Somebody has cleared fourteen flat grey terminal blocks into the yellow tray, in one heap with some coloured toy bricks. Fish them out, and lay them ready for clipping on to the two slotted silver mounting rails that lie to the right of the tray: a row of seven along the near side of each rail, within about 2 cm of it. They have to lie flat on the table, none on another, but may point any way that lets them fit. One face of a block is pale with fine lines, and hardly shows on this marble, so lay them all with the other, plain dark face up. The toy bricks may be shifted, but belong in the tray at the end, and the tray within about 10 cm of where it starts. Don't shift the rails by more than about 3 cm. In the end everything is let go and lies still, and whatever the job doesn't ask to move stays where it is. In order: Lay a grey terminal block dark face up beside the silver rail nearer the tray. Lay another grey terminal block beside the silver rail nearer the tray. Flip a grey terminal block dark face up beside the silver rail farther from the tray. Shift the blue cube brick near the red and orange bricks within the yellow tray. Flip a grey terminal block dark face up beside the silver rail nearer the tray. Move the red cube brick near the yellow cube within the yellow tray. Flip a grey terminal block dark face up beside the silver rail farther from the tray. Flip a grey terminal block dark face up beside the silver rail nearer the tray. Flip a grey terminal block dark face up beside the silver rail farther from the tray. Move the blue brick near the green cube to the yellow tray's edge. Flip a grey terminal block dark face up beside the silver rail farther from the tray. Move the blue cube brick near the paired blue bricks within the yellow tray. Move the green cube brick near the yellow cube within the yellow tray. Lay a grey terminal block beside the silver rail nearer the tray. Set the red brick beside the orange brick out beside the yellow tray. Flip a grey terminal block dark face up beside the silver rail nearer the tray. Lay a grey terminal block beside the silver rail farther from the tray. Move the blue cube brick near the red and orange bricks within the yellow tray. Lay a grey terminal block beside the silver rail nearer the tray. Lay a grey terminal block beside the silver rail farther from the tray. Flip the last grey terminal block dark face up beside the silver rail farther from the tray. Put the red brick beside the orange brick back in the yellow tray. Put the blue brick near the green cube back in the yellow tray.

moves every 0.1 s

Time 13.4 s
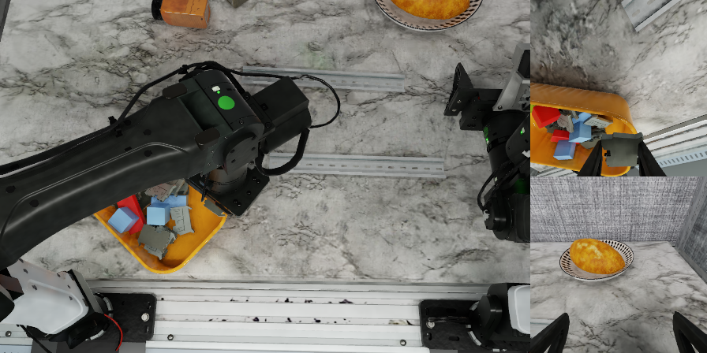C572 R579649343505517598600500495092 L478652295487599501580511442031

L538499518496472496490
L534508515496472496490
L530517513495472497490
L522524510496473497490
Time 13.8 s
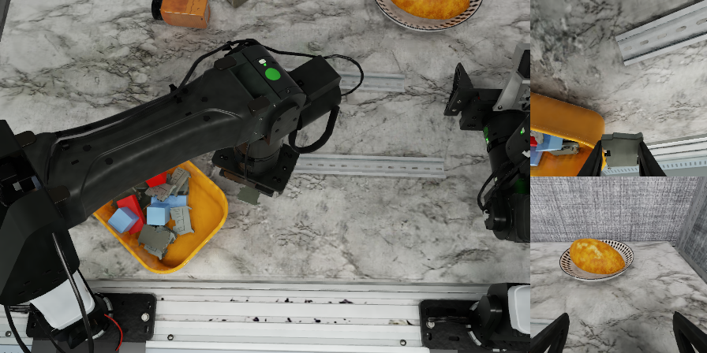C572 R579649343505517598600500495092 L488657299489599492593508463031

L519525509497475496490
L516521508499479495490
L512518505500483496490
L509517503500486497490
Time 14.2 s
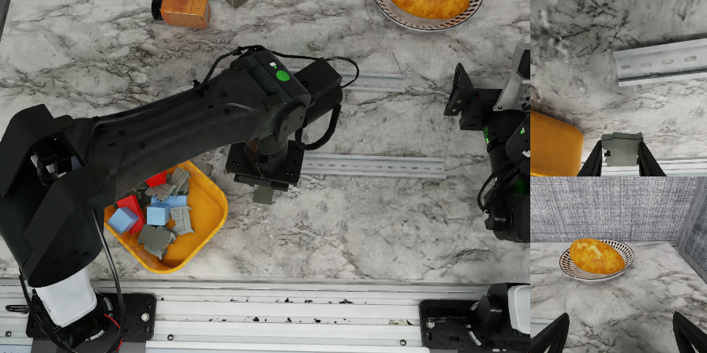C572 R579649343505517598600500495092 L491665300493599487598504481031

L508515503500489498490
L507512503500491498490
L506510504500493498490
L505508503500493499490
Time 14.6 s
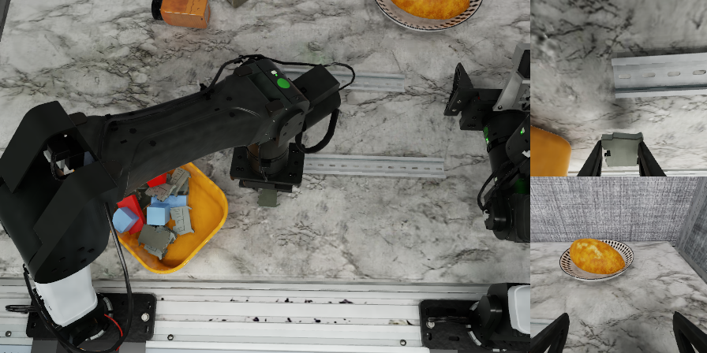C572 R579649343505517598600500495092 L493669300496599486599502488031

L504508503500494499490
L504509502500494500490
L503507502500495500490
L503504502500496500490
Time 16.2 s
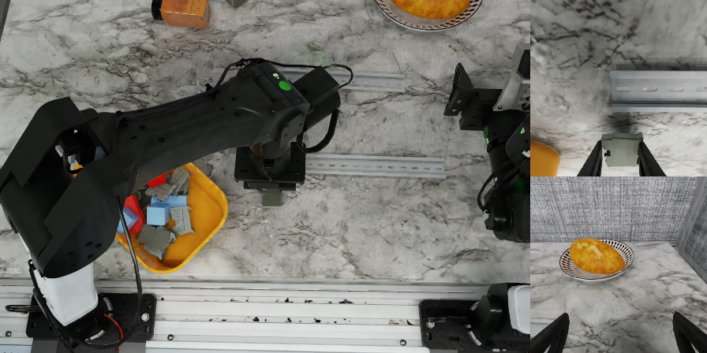C572 R579649343505517598600500495092 L494672301498599486600502495031

hold
hold
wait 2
L501503501503501499490
L501506502505502499490
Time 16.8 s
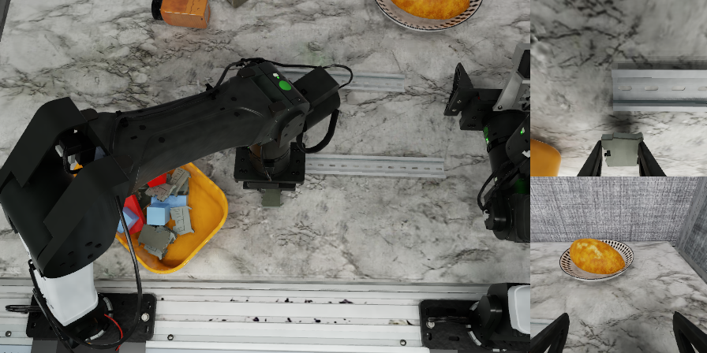C572 R579649343505517598600500495092 L494672301498599486600502495031

L501507502505503498490
L500508502505503499490
L501508502506503498490
L502506502506503498490
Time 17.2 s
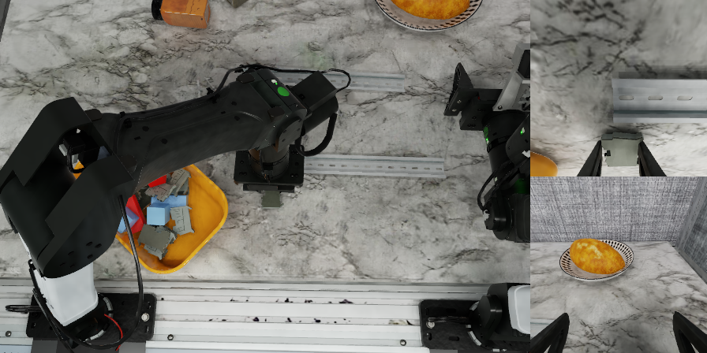C572 R579649343505517598600500495092 L493675302498599488600501495031

L501504502505503499490
L501500503504503499490
L501500503504503499490
L501500502504503499490
L502500502504503499490
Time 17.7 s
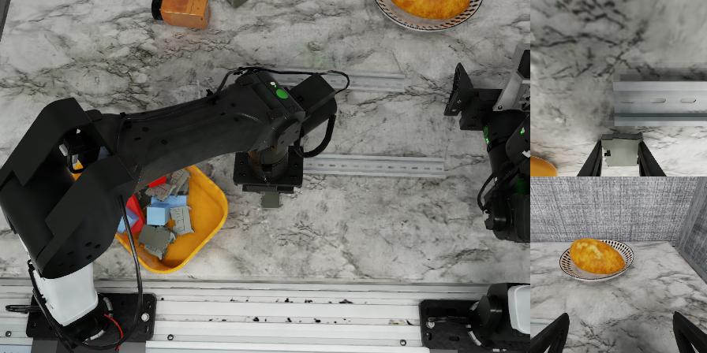C572 R579649343505517598600500495092 L493675302498599488600501494031

L501500503504502499490
L501500502503502499490
hold
hold
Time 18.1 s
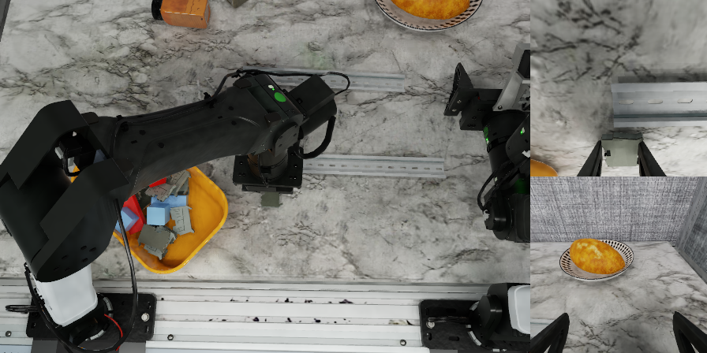C572 R579649343505517598600500495092 L493675302499600491600500492031

hold
hold
hold
L500500499500499500514
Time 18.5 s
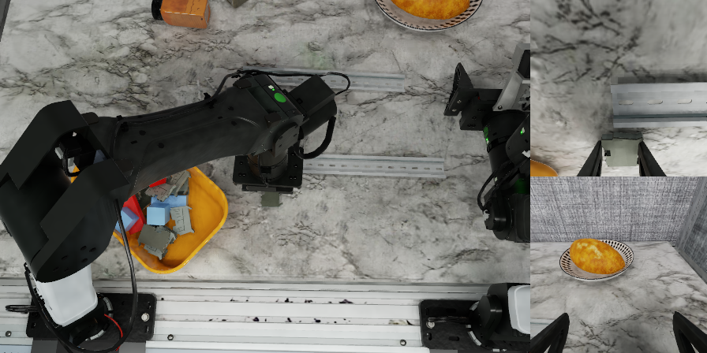C572 R579649343505517598600500495092 L493675302499600491600500492032

L500500499500499500509
L500500499500499500506
L499500498
L499499498
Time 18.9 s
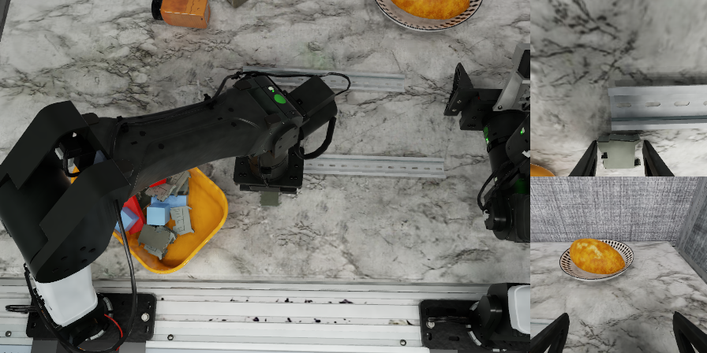C572 R579649343505517598600500495092 L494676303499600493600500492040

L499499498
L499499498
L499492499
L499485499
L500471500
L502458502
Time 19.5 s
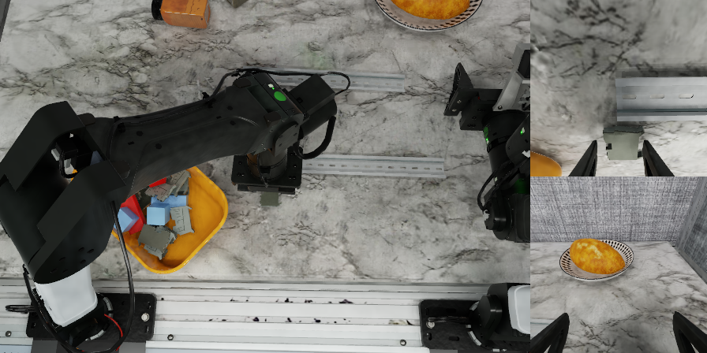C572 R579649343505517598600500495092 L493673302498600491600501492040

L499455504
L493459502
L476463500498498499500
L465463500497495497500
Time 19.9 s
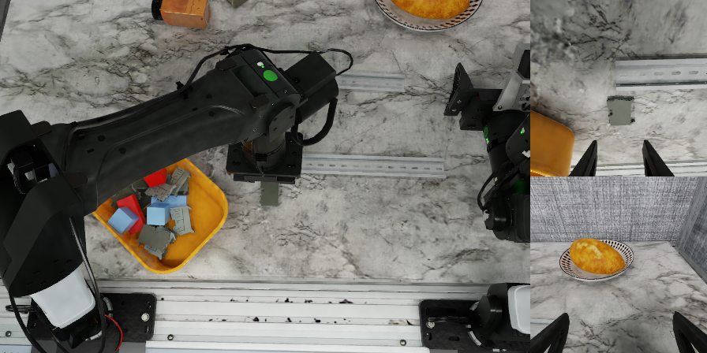C572 R579649343505517598600500495092 L491661303501600493600499493040

L456465503497493495500
L453471501497493495500
L456479498496494495500
L457489498496495495500
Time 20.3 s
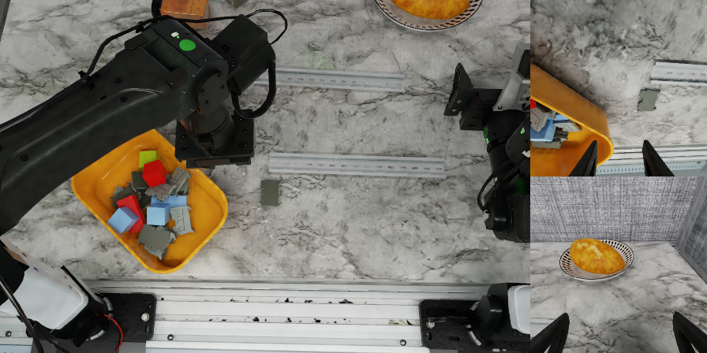C572 R579649343505517598600500495092 L477651306507600494600494504040

L457493498496495494500
L457495499496495493500
L458497500497496492500
L459499501498497492500
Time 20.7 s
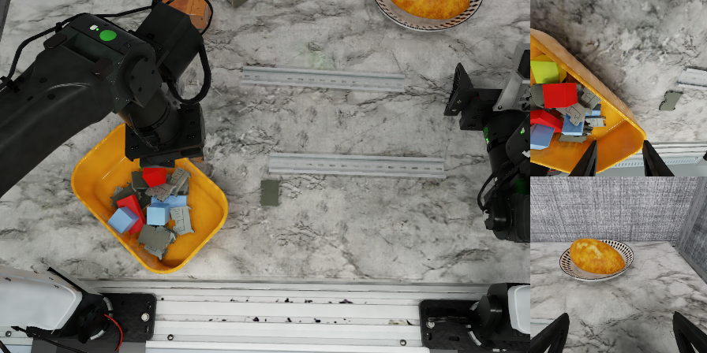C572 R579649343505517598600500495092 L461650306512599492598489514040

L459501500498497492500
L475500500499500493500
L479501500499500494500
L481501500499501494500
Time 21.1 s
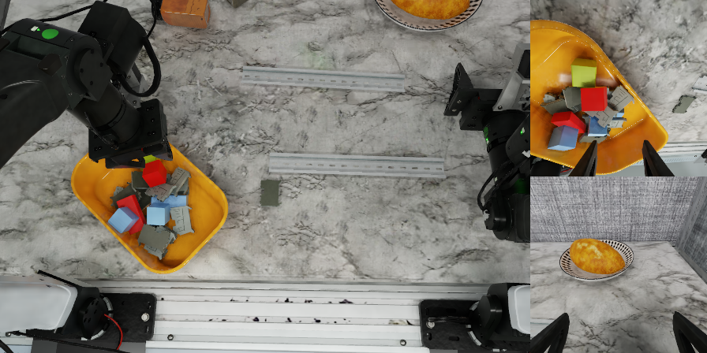C572 R579649343505517598600500495092 L451650307517598492597485520040

L479502500499499494500
L479501501499499494500
L484501500500500494500
L488500500500501495500
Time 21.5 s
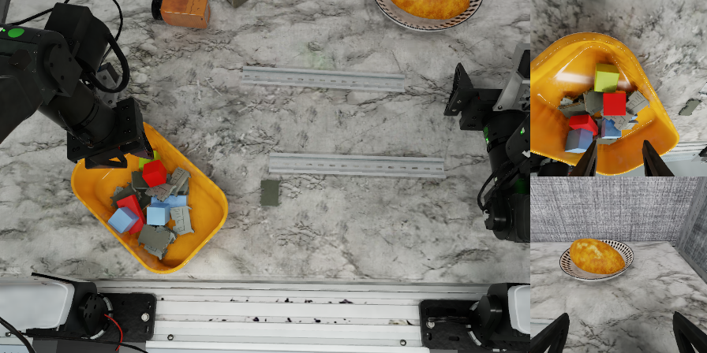C572 R579649343505517598600500495092 L444651308520598492595482524040

L493500499500501495500
L498501500500502496500
L501505499500502496500
L501507500500502497500
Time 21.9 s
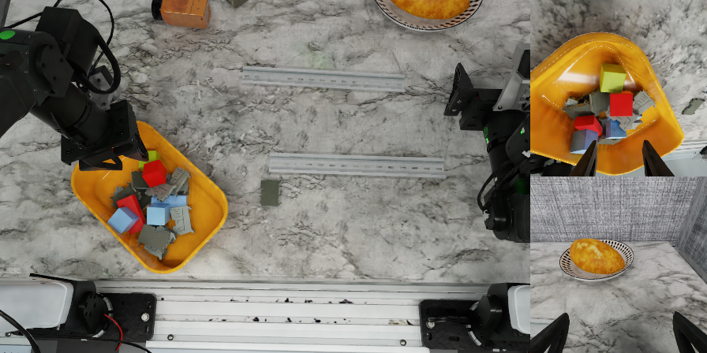C572 R579649343505517598600500495092 L442653307522597490595481523040

L501508501501501497500
L501507504502501497500
L502505505502500497500
L502502505502500497500
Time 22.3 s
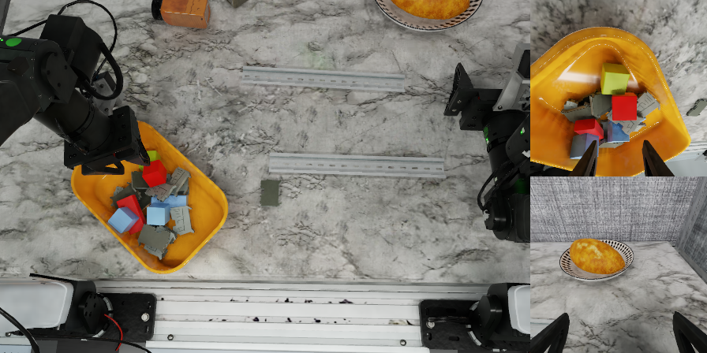C572 R579649343505517598600500495092 L442655307522597490595481523040

L502500505501500497500
L502500504
L502500503
L501500503
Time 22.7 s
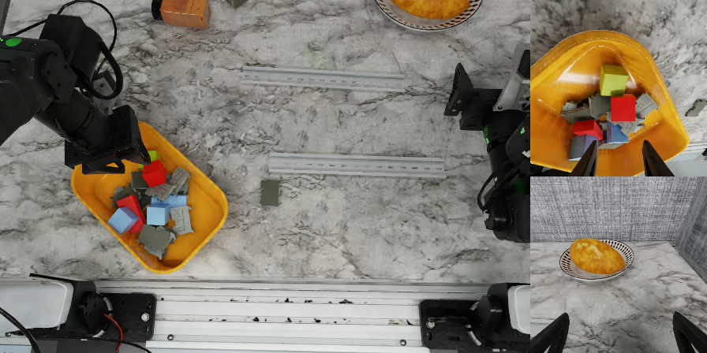C572 R579649343505517598600500495092 L442655307523597491595480523040

L501500503
L501500503
L501500502
hold
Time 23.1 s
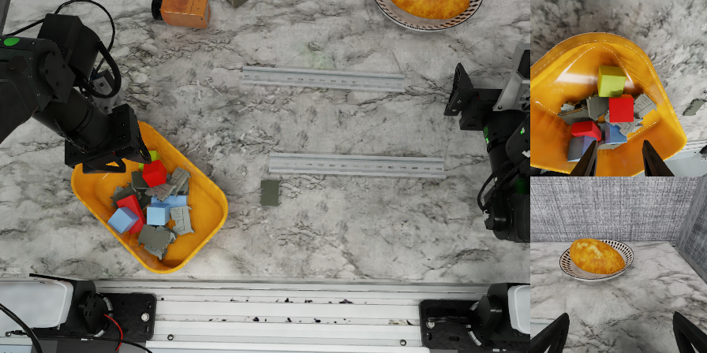C572 R579649343505517598600500495092 L442655307524597491595478523040

hold
hold
hold
hold
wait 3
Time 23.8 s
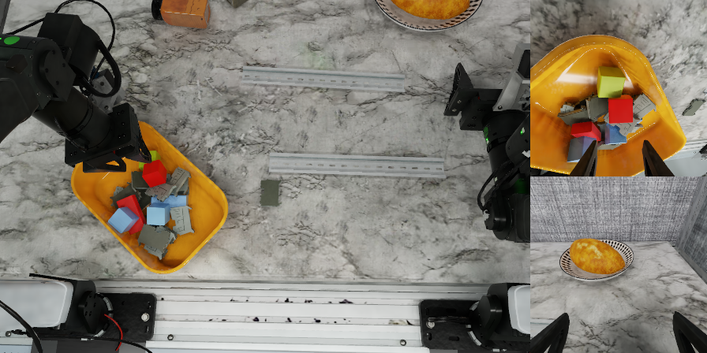C572 R579649343505517598600500495092 L442655308524597491595478523040

hold
hold
L502500493501503502515
L504499485501506504515
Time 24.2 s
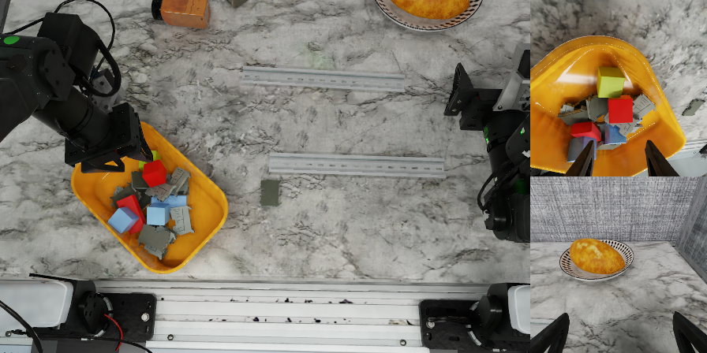C572 R579649343505517598600500495092 L443655308524597491595478522050

L506498476501512508509
L507498468501516511500
L506499464500519513500
L503500462499519515500
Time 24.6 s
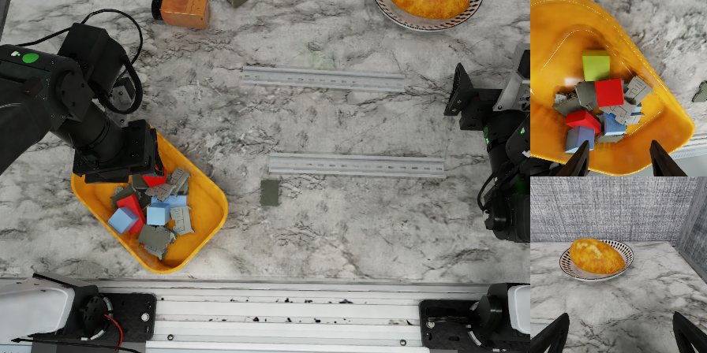C572 R579649343505517598600500495092 L447653301516598491599485506054

L500501462499519516500
L499501462500519517500
L498500463500518517500
L497500464500517517500
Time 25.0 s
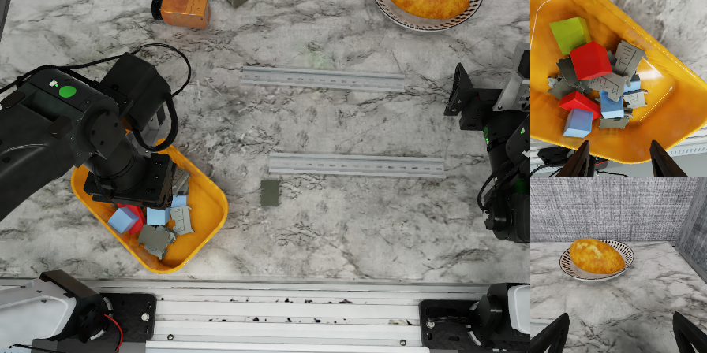C572 R579649343505517598600500495092 L450652291501600491598497482054

L493500474500510513500
L491501476500508512500
L491501479500507512500
L492501478500508512500
